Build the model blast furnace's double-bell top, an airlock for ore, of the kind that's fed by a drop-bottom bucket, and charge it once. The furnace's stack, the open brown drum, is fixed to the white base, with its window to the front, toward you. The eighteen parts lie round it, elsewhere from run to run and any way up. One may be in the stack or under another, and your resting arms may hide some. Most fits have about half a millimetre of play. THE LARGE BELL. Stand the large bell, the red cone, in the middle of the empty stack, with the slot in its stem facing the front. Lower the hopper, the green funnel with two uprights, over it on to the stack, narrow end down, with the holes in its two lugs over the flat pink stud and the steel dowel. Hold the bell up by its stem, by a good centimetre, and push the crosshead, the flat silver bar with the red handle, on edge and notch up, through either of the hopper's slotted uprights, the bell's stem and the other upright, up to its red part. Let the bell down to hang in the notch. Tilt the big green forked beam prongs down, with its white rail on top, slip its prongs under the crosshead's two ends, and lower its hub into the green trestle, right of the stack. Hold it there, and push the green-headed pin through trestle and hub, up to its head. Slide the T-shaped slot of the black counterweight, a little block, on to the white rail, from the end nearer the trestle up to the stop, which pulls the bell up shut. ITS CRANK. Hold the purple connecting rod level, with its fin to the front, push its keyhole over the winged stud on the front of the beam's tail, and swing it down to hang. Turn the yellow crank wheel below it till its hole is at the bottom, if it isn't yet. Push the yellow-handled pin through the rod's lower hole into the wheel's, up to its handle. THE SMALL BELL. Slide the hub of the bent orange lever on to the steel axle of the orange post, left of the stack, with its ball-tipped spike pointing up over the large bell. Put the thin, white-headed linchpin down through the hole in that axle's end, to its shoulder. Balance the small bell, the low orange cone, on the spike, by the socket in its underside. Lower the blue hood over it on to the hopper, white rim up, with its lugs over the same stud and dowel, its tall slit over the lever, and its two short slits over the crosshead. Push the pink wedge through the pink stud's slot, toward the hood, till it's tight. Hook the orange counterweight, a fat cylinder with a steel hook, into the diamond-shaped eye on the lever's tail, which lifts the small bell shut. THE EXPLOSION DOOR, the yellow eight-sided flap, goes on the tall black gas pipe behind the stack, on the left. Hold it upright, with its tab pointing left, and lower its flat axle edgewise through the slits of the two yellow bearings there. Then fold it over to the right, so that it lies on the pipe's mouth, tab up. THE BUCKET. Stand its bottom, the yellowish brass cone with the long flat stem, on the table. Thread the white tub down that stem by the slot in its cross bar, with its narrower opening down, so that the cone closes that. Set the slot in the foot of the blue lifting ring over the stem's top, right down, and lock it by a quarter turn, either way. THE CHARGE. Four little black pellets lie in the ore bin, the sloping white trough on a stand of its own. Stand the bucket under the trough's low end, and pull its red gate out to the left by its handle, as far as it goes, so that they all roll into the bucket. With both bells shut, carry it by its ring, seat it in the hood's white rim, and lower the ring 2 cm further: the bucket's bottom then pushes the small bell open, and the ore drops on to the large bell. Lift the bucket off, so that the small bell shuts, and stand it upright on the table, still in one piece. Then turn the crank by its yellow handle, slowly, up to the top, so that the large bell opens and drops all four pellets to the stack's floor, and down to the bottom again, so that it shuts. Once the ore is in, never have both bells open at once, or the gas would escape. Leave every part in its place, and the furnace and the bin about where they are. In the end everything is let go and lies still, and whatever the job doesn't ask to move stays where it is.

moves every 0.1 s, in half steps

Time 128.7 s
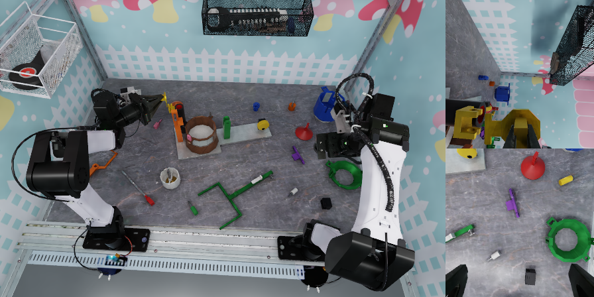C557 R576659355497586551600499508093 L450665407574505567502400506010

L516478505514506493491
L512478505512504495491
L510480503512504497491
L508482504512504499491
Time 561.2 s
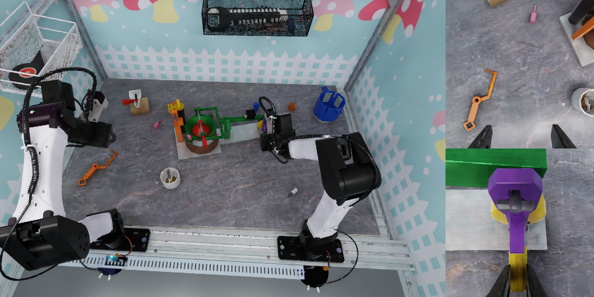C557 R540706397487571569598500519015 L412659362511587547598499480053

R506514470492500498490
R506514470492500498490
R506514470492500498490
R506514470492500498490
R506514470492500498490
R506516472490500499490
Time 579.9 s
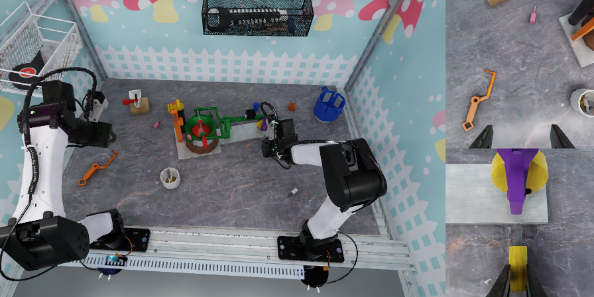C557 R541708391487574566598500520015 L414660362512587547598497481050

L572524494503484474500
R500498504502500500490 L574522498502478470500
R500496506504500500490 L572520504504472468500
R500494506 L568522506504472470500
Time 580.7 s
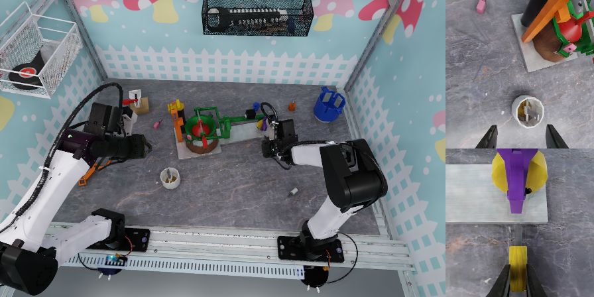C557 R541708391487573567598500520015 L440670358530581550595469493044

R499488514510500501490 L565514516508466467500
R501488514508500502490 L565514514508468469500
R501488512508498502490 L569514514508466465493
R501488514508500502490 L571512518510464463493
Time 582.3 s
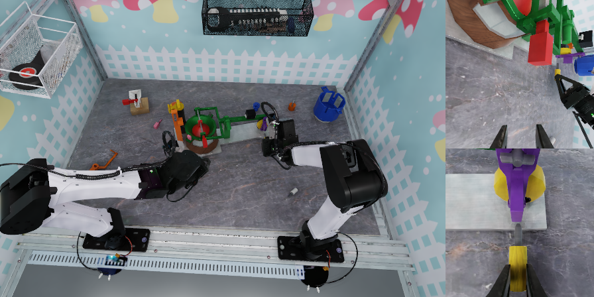C557 R541706392486571569598500520015 L489688355546557568560424523026

R502494508 L569502514510470461500
R502494508 L573502512510470459494
R502494508 L577494514511468455494
R502494508 L575488514512470457500
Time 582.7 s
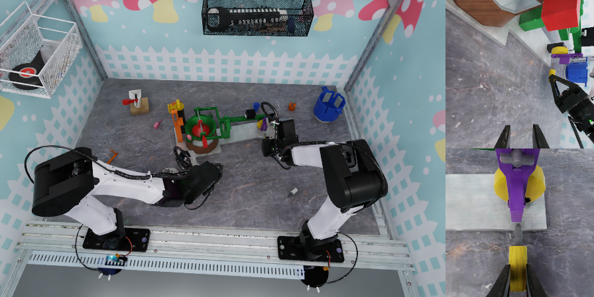C557 R541706392486571569598500520015 L501695354546550573548416527021

R502494508 L581482513511470455500
R502496506 L583482513511470453500
R500498504 L573486512510474457500
L565496524508476463500
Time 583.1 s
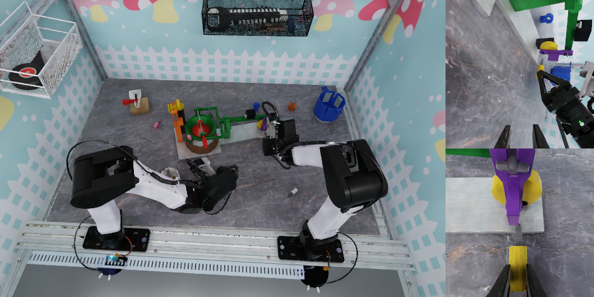C557 R542706393486570570598500520015 L514697355546540579530409529021

L562500541508478467500
L546496537507482476500
L538500542505486482500
L529498546505488486500
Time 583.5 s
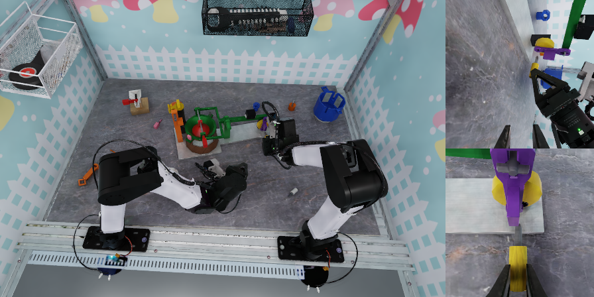C557 R542706393486570570598500520015 L522698359545535582520406529021

L527502547505490490500
L520508541504492494500
L518508533
L520506531
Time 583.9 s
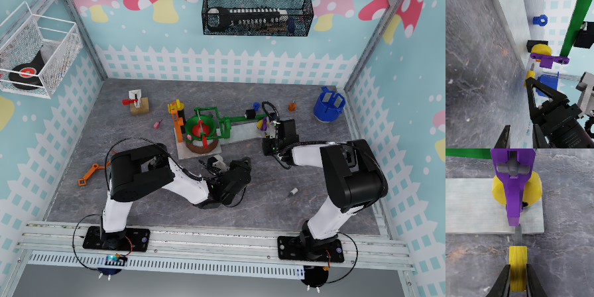C557 R542706393486570570598500520015 L525699365543532584515405529021

L515506525
L513508521
L513510519
L513510519
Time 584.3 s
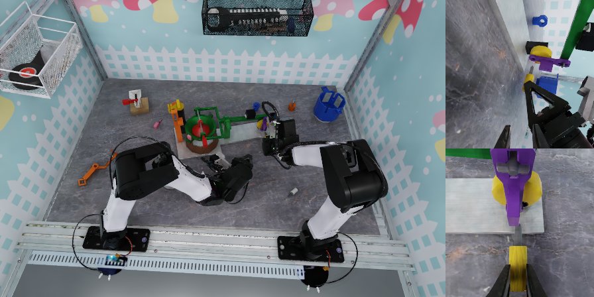C557 R542706393486570570598500520015 L527700368543532584514405529021

L513510519
L511508517
L511506515
L509506512
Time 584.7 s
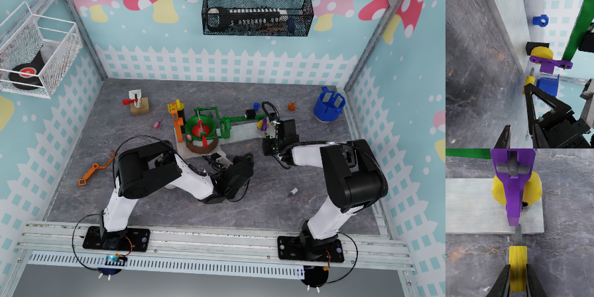C557 R542706393486570570598500520015 L528701370543532584514405529021

L506506508
L506506506
L504504506
L504504506
L504504506
L504504506
L504504506
L504504506
L502504506
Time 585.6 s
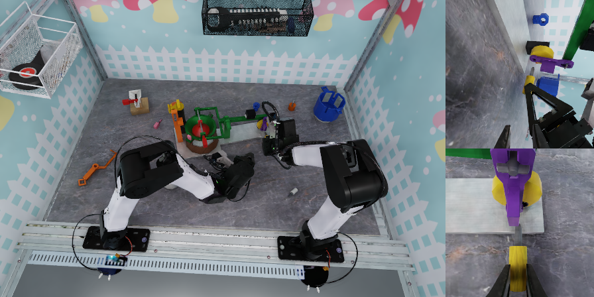C557 R542706393486570570598500520015 L528701370544532584515405528021

L500502506
L500500504
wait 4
R496500504
R494500506
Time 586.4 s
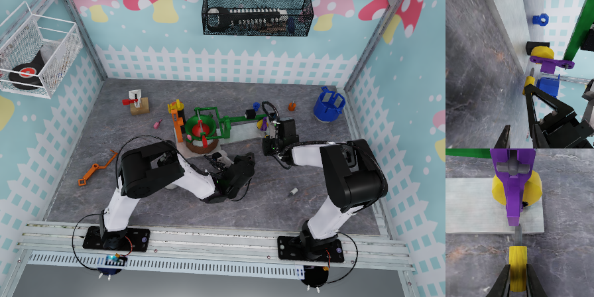C557 R542706393486570570598500520015 L528702371543532584515405528021

R493500510
R491498513500498502490
R491498513
R489498511
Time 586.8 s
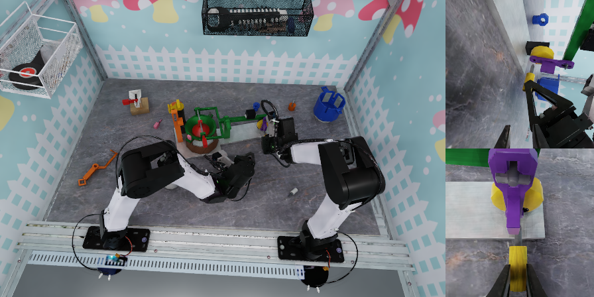C557 R541706395486570570598500520015 L529702371543532584515405528021

R490498507
R492500502
R494498500
R492498500
R492498500
R494498500
R494498500
R494498500
R492498500
R492498500
R494498500
R494500500
R494500500
R494500500
R494500500
R494498500
R494498500
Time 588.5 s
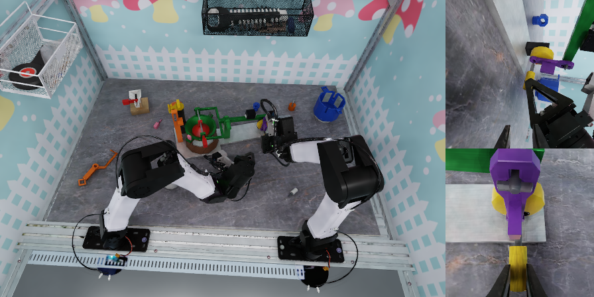C557 R541706396486570570598500520015 L528702371543532584515405528021

R496498498
R496500498
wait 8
R498500502
R498500506
R497500510
R497500512
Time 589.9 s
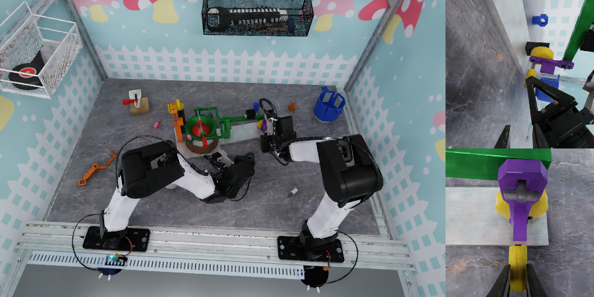C557 R540706397485569571598500521015 L528702371543532584515405528020

R500502508
R504502506
R508500504
R510500503
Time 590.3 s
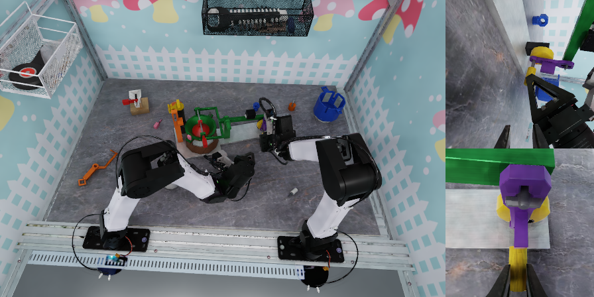C557 R539706397485569570598500521015 L528702371543532584515405528020

R512500503500502498490
R514500505
R518500505
R520498507
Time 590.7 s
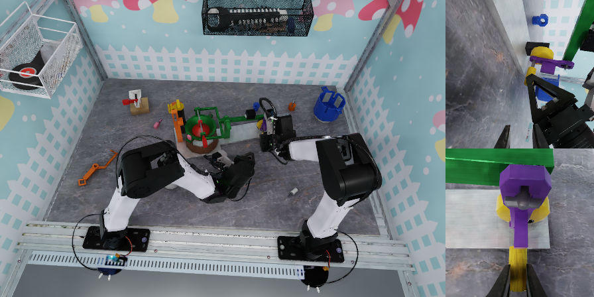C557 R540706397485569570598500521015 L528702371543532584515405528020

R518498505
R514498503
R510500503
R510500503
R510500503
R510500503
R510500503
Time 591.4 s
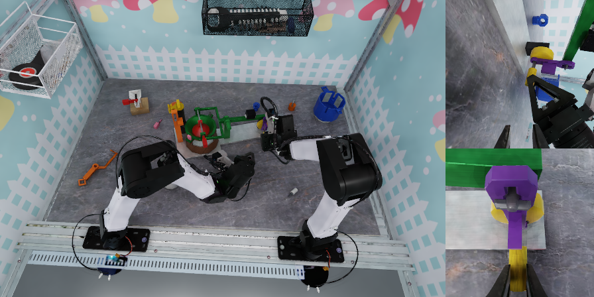C557 R541706398485569570598500520015 L528702371543532584515405528020

R510500501
R508500502
hold
hold
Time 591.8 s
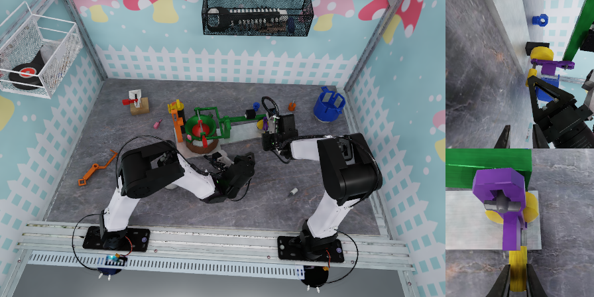C557 R542705398486569571598500520015 L528702371543532584515405528020

hold
R500500502
R500500504
R500500506
R500500506
R498502506
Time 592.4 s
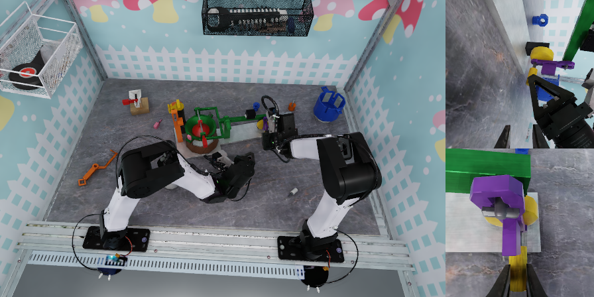C557 R542705399486570570598500520015 L528702371543532584515405528020

R498502506
R500502504
R500500502
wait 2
R496500502500502500508
